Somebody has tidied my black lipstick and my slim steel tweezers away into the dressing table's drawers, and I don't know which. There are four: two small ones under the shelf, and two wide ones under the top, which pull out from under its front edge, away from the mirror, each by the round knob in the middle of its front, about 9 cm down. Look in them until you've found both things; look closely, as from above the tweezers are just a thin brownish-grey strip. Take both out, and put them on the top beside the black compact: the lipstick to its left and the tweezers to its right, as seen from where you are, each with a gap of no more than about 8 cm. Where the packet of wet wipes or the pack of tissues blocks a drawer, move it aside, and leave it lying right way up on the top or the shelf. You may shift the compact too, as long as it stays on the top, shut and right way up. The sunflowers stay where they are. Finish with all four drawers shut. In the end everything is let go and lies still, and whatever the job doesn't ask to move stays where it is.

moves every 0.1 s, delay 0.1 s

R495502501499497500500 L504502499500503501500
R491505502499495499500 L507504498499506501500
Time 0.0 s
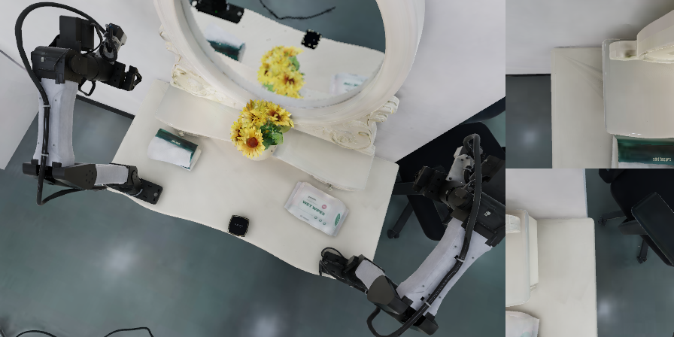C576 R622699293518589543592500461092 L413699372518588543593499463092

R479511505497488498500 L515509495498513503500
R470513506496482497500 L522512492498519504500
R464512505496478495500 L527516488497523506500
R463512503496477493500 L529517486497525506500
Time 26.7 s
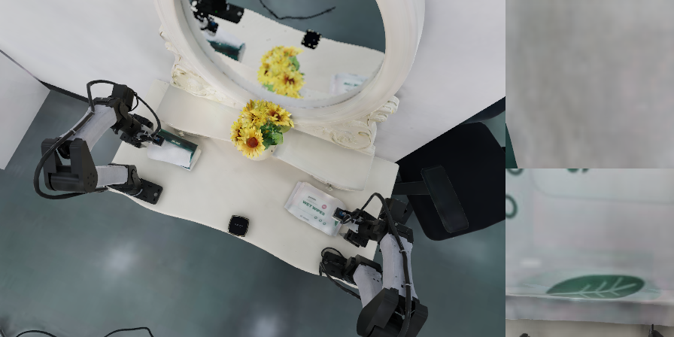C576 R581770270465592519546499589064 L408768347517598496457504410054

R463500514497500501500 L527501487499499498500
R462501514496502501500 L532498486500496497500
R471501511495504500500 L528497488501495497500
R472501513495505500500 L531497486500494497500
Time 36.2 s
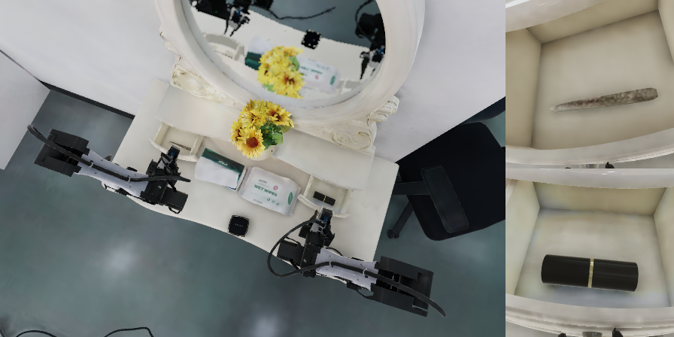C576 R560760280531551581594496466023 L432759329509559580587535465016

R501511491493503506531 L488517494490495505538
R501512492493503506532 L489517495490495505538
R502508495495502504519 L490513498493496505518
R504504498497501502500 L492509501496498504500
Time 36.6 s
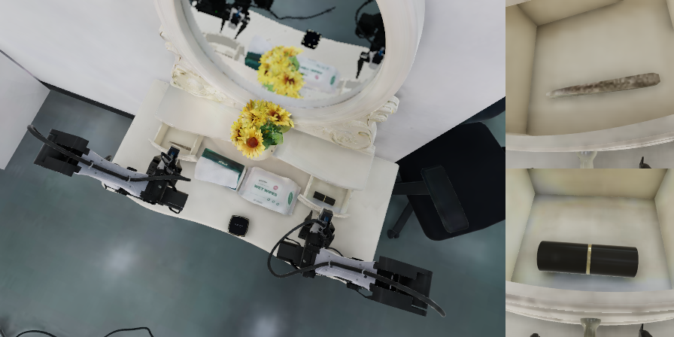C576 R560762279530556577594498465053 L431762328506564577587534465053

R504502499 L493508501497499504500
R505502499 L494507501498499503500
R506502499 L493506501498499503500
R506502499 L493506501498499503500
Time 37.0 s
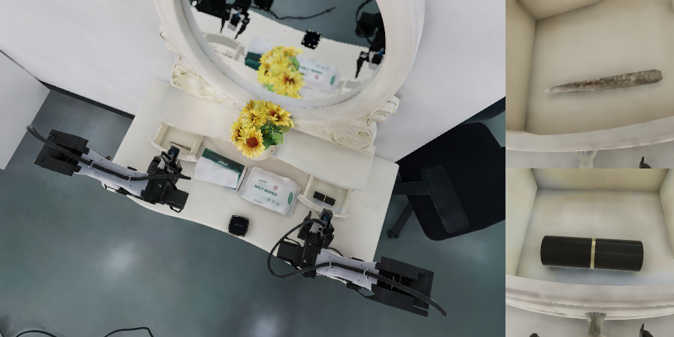C576 R559763278529557577594500465053 L431762328505565576588533465053

R507502499 L493506501498499503500
R506502499 L493506501499500503500
R505501499 L494505501
R503501499 L496503501
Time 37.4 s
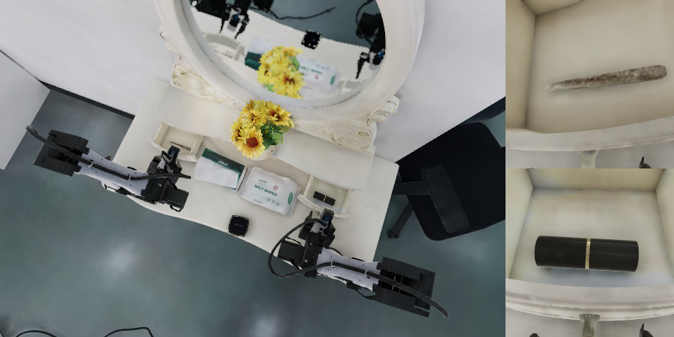C576 R560763278529558576593499464053 L429763328504566575587535465053

R502500499 L498501500
hold
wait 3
R499495498 L499495498
R499491497 L499490497
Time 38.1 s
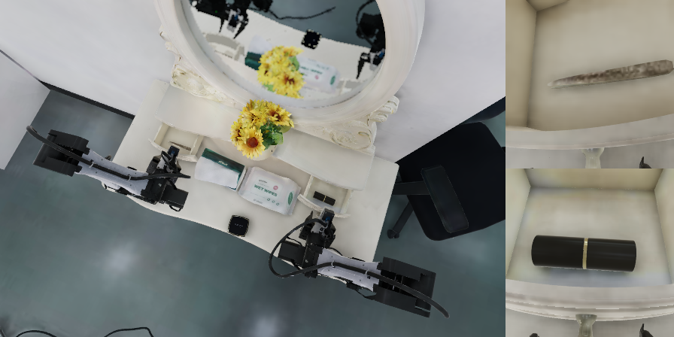C576 R561763278530558576593498464053 L429764328503566575587536465053

R495479496500499501500 L500479494498501500500
R489470495499496503500 L505470490496503499500
R485464497496491503500 L510467489493508501500
R485464499493487502500 L510469493491513505500
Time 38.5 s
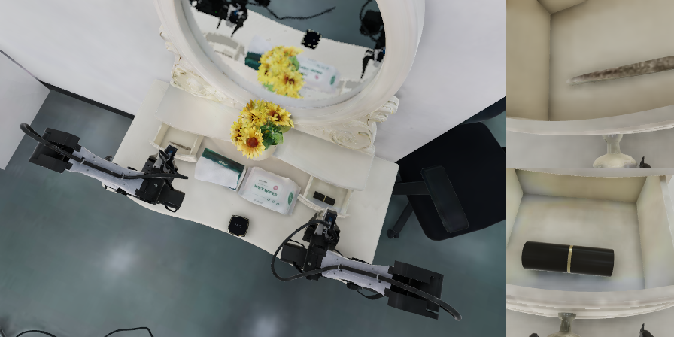C576 R563756276530559575594495467054 L426757326502568573584539462053

R485466502489481499478 L512473493488518508471
R487469504486478495478 L510475496487521512471
R490474507485476491489 L509477498486523514486
R490477508484473490500 L508478500486526515500
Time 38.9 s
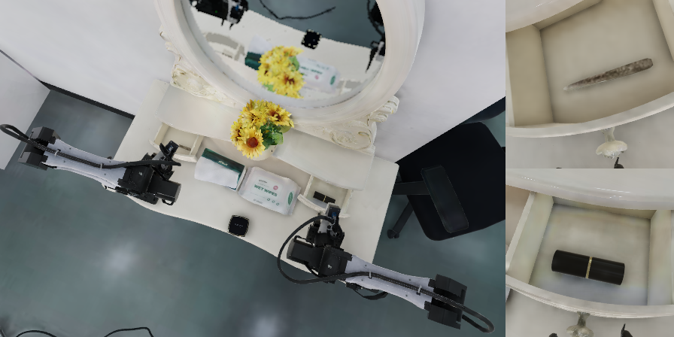C576 R561746277518567572598493482032 L429749326507578562575537445025

R491480509484472489500 L508480501486528515500
R488480510484470491500 L508482502486530514500
R486483511484469492500 L509484503486531513500
R486485512484469493500 L511485503485531511500
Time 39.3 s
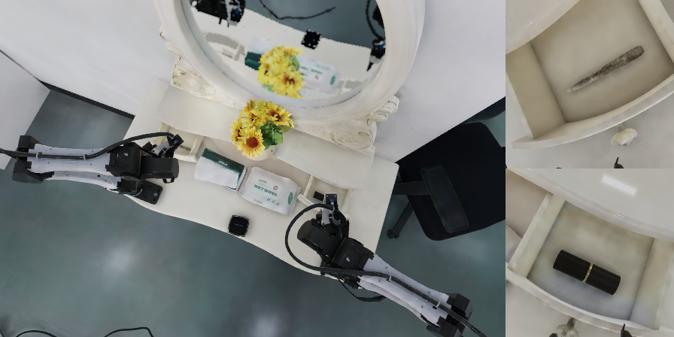C576 R562742281511577563598482504032 L429745329507587549557537427025

R485488513484469494500 L512487504485532510500
R484489515484469496500 L513488505485533509500
R484493515484468496500 L514491506485534507500
R484493515485468497500 L514493507485534506500
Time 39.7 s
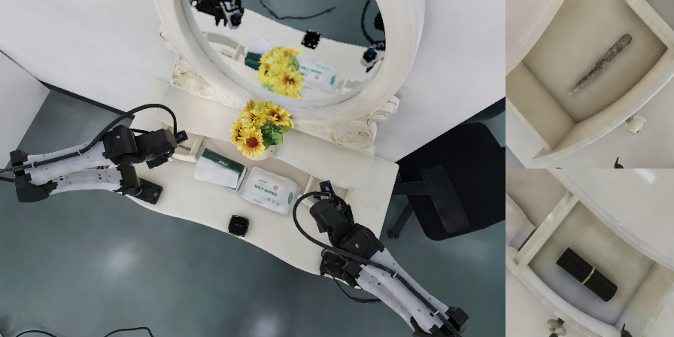C576 R562740284505586552594479526032 L429743332506594535538530412025

R485495515486469498500 L514494508486534504500
R486495515486470498500 L515495509487534503500
R487498515487470499500 L515497509487534501500
R488500515487471499500 L515500510488533501500
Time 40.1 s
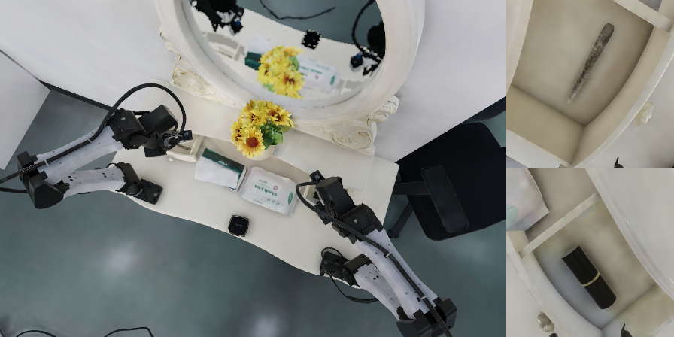C576 R561742289500594533581481555032 L430745336503599516507516401025

R489501514487471499500 L514503509489533500500
R490503514487472499500 L514504509490532499500
R491505513488472500500 L514508508491530498500
R492506512488473500500 L514511508493528498500
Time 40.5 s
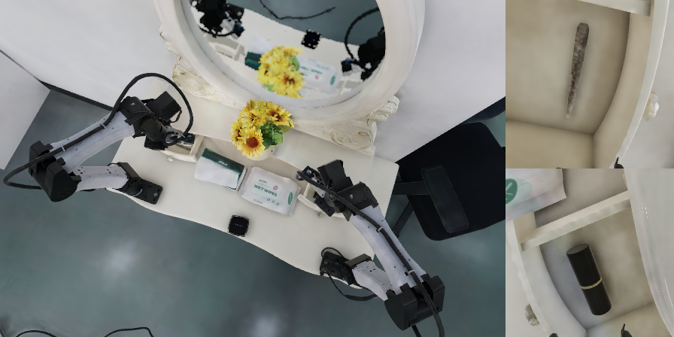C576 R561745292499599515565489576032 L430749339500600502478502402025

R493510510489475500500 L513519506495522497500
R493512509492479501500 L512524505496515497500
R494509507494484502500 L506523499496510499500
R495509506497489503500 L503517496495506499500
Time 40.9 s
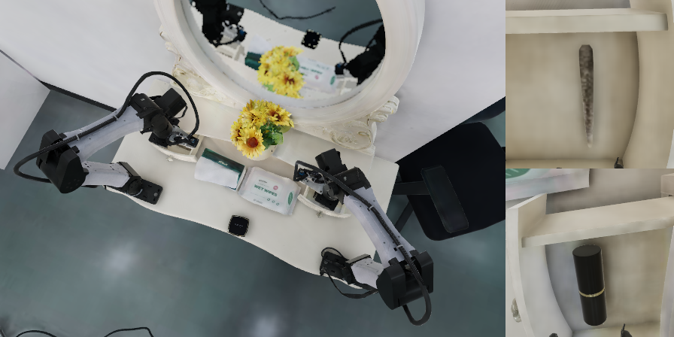C576 R562751293501600503548497588032 L433756342501600500461500408025

R495511506498492503500 L503511497496503498500
R495513504499495503500 L504509498497502498500
R497517500497496502500 L503508497497501499500
R498517497496497502500 L503507497497500499500
